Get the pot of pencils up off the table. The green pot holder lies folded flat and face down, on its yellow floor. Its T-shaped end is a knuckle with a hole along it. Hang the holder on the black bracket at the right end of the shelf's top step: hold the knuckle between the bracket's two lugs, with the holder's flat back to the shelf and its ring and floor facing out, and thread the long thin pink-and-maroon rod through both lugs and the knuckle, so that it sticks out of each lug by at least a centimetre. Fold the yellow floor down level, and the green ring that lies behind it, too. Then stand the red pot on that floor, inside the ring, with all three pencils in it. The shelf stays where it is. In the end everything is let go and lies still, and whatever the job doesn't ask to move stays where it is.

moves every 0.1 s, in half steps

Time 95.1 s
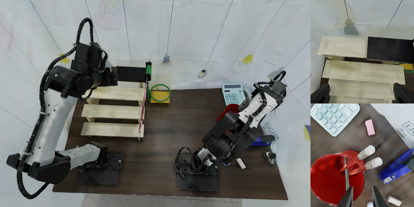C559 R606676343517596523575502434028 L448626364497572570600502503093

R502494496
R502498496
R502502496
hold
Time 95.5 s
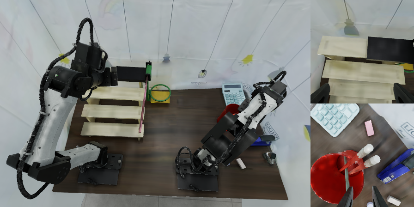C559 R606676342518595523575502434028 L448626364497572570600502503093

hold
hold
hold
R504508504500506500500
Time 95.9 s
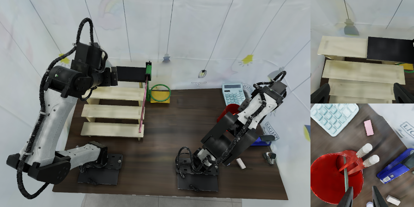C559 R606676342519596523575501434028 L448626364497572570600502503093

R511518507502510500500
R509526509502510500500
R507532509500510500500
R505534510500510502500
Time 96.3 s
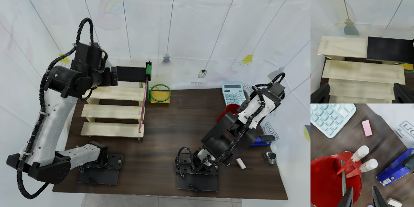C559 R607679342521595523573500432028 L448626364497572570600502503093

R507534509500508502500
R503534506500506504500
R500538504498504504500
R498530504499504506500
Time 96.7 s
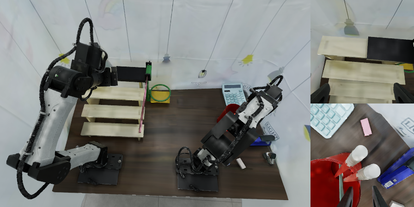C559 R607683342521595522572500431028 L448626364497572570600502503093

R501522506498504504500
R501514508498504504492
R501516506498504504492
R498516504497504506495
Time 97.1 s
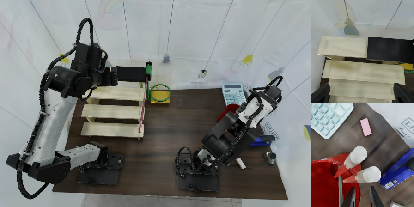C559 R608683342522595523572500430021 L448626364497572570600502503093

R498516504497504506500
R498514504499502506500
R498506504
R498500504500500500489
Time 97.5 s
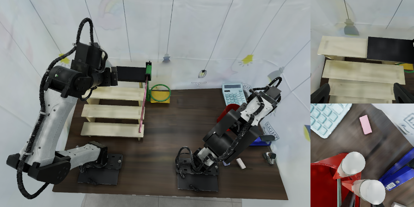C559 R608685342520596521571501429019 L448626364497572570600502503093

R498500504500500500489
R498500502500500500494
hold
hold
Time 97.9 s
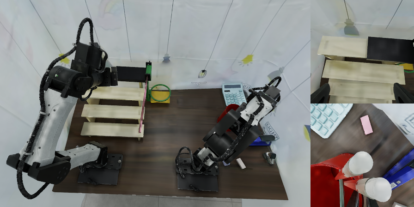C559 R607685342520596521570501429011 L448626364497572570600502503093

hold
R502500500500500500489
R502500500500500500489
hold
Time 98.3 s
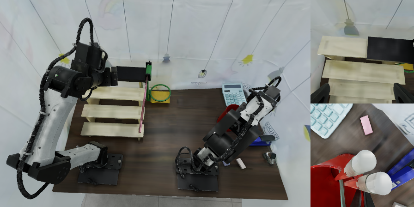C559 R607685342520596521570501429004 L448626364497572570600502503093

hold
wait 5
R489478493496500504497
R476458486493500509497
R469430489495502509497
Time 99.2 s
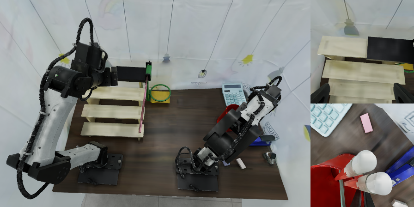C559 R607683342518596520570501429004 L448626364497572570600502503093

R467408495499504506497
R449406513503502508497
R430406523503498510497
R403422536504494516497
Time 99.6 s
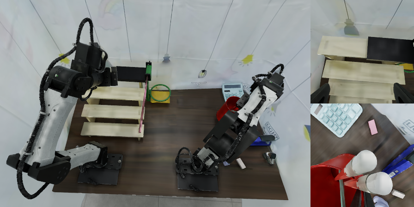C559 R602670347516597521572503430004 L448626364497572570600502503093

R388434544504492520497
R380446546504492522497
R380448548506492523497
R380454550507494525497
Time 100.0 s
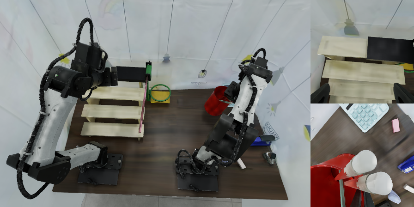C559 R586662356509597524577508437004 L448626364497572570600502503093

R383460552507494527497
R380466550505494526497
R378468549505494526497
R378472545506496523497
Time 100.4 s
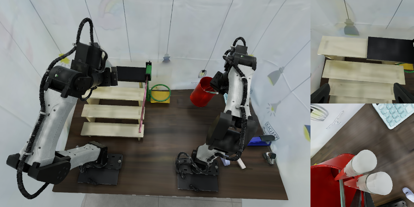C559 R569658367500597526581515443004 L448626364497572570600502503093

R380476542506496523497
R379480538504496524497
R381480540504496524497
R381482540506496521497
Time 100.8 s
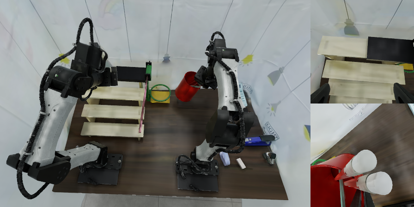C559 R551658374492596526583521448004 L448626364497572570600502503093

R382480542506496521497
R388482542508496519497
R396482543510496519497
R414488529510500515497
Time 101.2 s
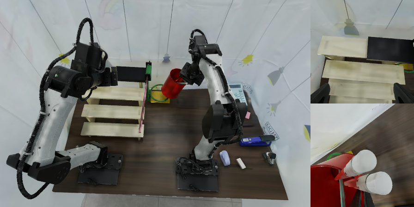C559 R535659379486596525584525452004 L448626364497572570600502503093

R430492521509502513497
R441494512507502511497
R448500507505500510497
R464502504503500508497
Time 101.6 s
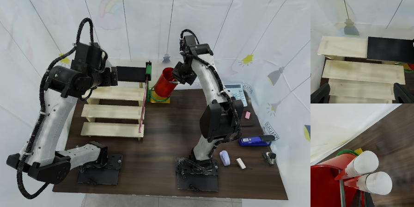C559 R527659380484595527584528453004 L448626364497572570600502503093

R478500502503500506497
R488500501503502506497
R488500499503500506497
R488498499503500506497
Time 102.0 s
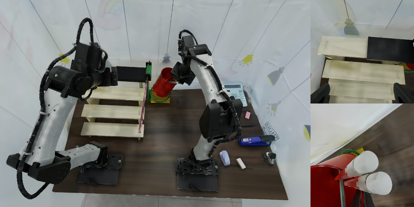C559 R526660381483595527583528452004 L448626364497572570600502503093

R488496499503500506497
R490494499
R492494499
R494494497
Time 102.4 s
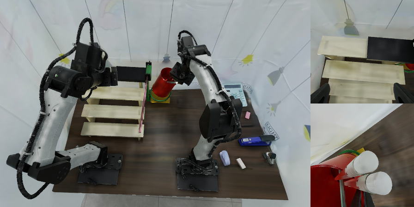C559 R525660381483595527583529452004 L448626364497572570600502503093

R496492496
R496492496
R498492496
R500492498
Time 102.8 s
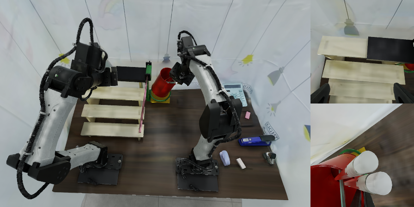C559 R525660381482594527583530452004 L448626364497572570600502503093

R502492498
R502492498
R502492498
R502496500
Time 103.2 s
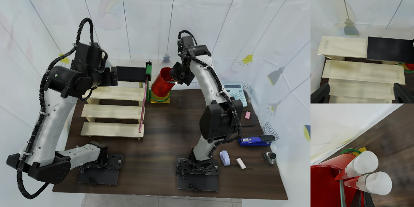C559 R524659381481594528582531452004 L448626364497572570600502503093

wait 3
R496514502
R493528507502500500497
R494536503
R496534500500500500497
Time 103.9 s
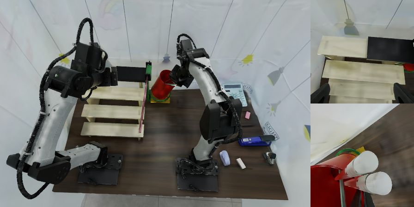C559 R524664380482595526583529452004 L448626364497572570600502503093

R496514502
R497500506504498502497
R504496504
R512496501
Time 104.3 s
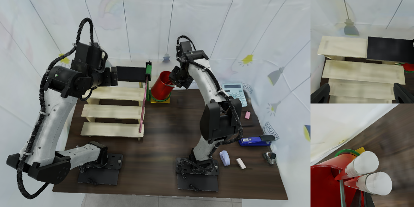C559 R524665380481594527583530452004 L448626364497572570600502503093

R522498500
R526498499502500500497
R524500502
R514500501
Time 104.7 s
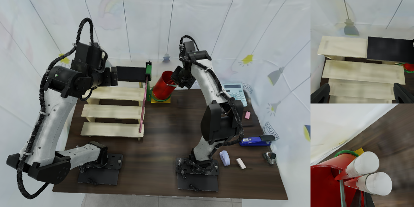C559 R526665380481594528582531452004 L448626364497572570600502503093

R506500501
R506502501
R506502501
R506502501
R506502501
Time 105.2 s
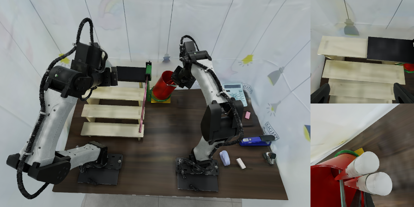C559 R526665380480594528582531453004 L448626364497572570600502503093

R506500499
R506500499
R504500500
hold
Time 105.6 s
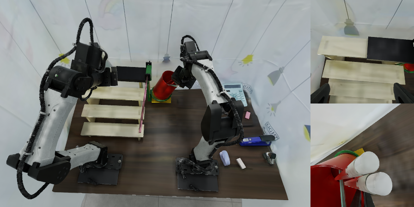C559 R527665380480594528583531453004 L448626364497572570600502503093

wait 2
R508500497499502492497
R516500494498506484497
R512498497498506476497
R508496497499508470497
R494496499498506464497
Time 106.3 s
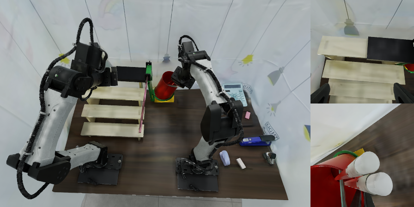C559 R527665380488595529585525453004 L448626364497572570600502503093

R484498504498506464497
R477508506497504466497
R475522507493504469497
R488526503491506475497
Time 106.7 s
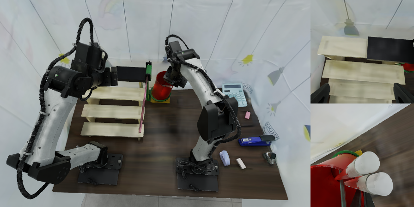C559 R521664380498595530589516457004 L448626364497572570600502503093

R500520504492508481497
R509510505495510486497
R509508505495508488497
R506510503495506488497
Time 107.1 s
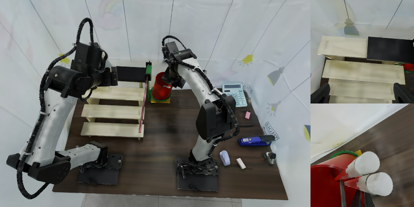C559 R521665380501595530588513455004 L448626364497572570600502503093

R506512503493506489497
R504512502495506490497
R504508500497504494497
R504502498
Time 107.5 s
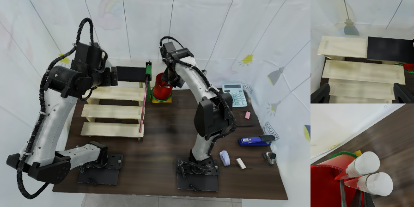C559 R522666381505596528588509453004 L448626364497572570600502503093

hold
hold
hold
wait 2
R488504501500500496497
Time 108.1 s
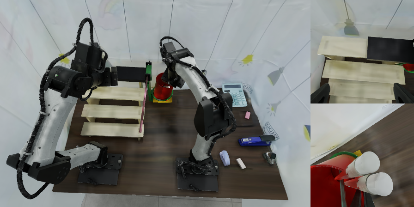C559 R522666381506596528588508453004 L448626364497572570600502503093

R476510502501502490497
R470518503499500488497
R468526505499500488497
R484522506499500492497
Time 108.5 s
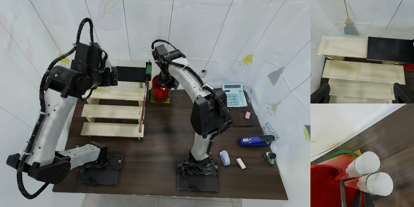C559 R517669380511596527589503454004 L448626364497572570600502503093

R495516507501502494497
R498512504
R498514502500502498497
R496516500
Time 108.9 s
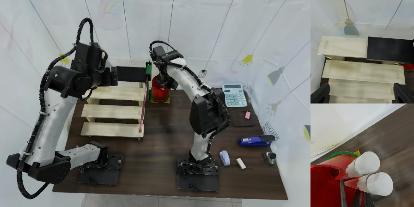C559 R517670381514595528588501453004 L448626364497572570600502503093

R496516500
R498516500498500500521
R498516500498500498521
R498516500498500498516
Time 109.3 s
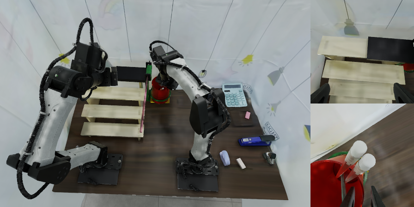C559 R517670381514595528588501453023 L448626364497572570600502503093

R498516500
R498514498
R500512498
R505486487494498497500
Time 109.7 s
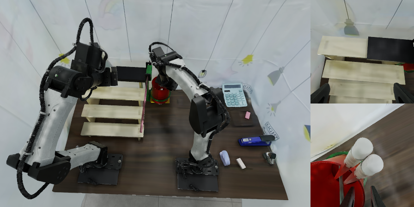C559 R517672381514595527588500453024 L448626364497572570600502503093

R510462479489498495500
R505428491496494496500
R502404504502490498500
R522400496508480497500
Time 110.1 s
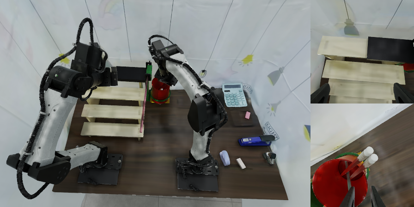C559 R516662383513594530589503454024 L448626364497572570600502503093

R543406484511472493500
R578426454513464489517
R604420433521458488517
R624422419527464489539
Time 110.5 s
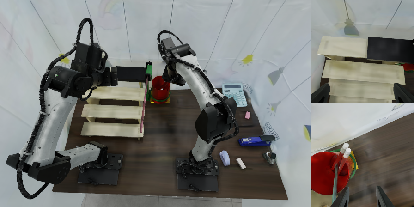C559 R527655376513593534594499467047 L448626364497572570600502503093

R621422427531470491530
R576444458526478495516
R533464487516482496500
R500480504510484499500
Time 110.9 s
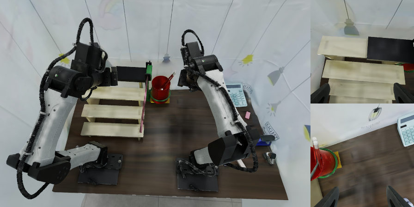C559 R541648368514589544596498473070 L448626364497572570600502503093

R493488507506486501500
R492488505506490503500
R492488505506492503500
R492488503507494505500
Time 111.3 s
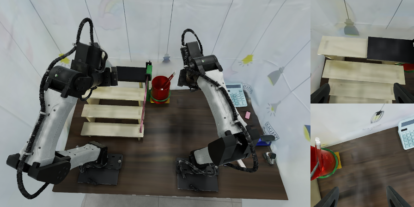C559 R540648369514588545597497476070 L448626364497572570600502503093

R494490499505496506500
R496490496503498506500
R498492496
R498492496
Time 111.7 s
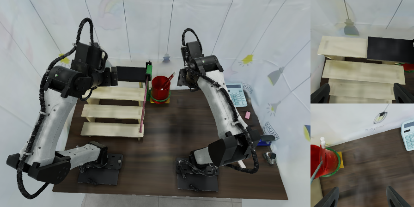C559 R539647369511588546598500478070 L448626364497572570600502503093

R500494498
R502496498
R502496498
hold
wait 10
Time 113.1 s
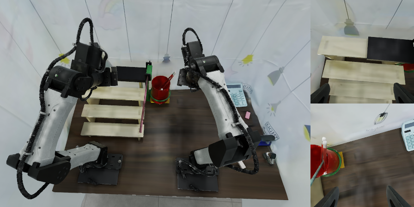C559 R539646369510588547598500478070 L448626364497572570600502503093

hold
hold
hold
hold
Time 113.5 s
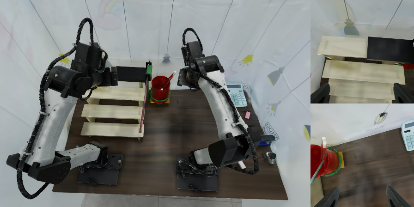C559 R539646369510588547598500478070 L448626364497572570600502503093

done
